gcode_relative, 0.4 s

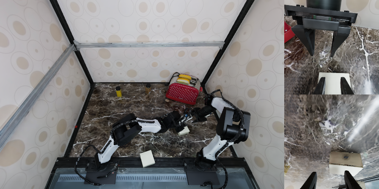R 287 -317 77, 1 41 -91, -96 -25 -12, 45. L 239 -248 106, 26 -84 -47, -96 -28 -2, 25. Camera -136 54 870, 64 0 -76, 0 -100 0

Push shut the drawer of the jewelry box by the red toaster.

T1 G91 G1 X-0.6 Y0.8 Z-0.1 A0.5 B0.5 C0.1 S45.3
T2 G91 G1 X-0.1 Y-0.1 Z0.9 A0.0 B0.0 C0.0 S24.4
